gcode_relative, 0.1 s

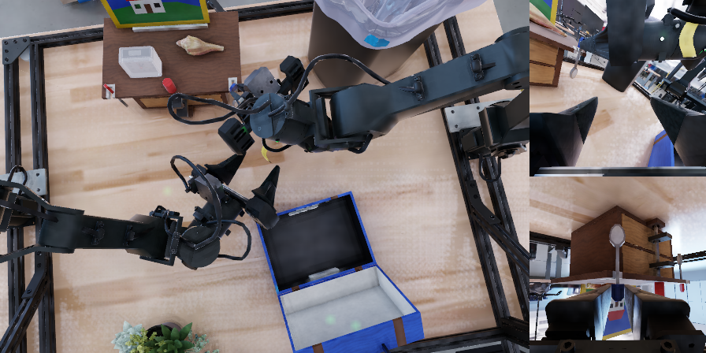R 136 3 130, 66 56 -50, -64 77 1, 14. L 10 -11 98, 71 -69 -10, -58 -66 48, 78. Camera -121 -3 697, 17 -3 -98, -15 -99 0

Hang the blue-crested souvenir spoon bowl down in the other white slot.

T1 G91 G1 X0.5 Y0.6 Z0.1 A0.0 B0.0 C0.0 S7.8
T2 G91 G1 X0.0 Y0.0 Z0.0 A0.0 B0.0 C0.0 S78.7
